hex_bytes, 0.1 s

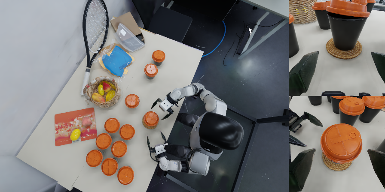R 79 827 120, -64 51 -58, -68 -1 73, 81. L 65 899 -1, -30 17 94, 95 -1 31, 81. Camera 955, 0 96 27, 100 0 0

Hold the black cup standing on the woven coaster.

8208017FA82C7DE7F5000802803809800800800002
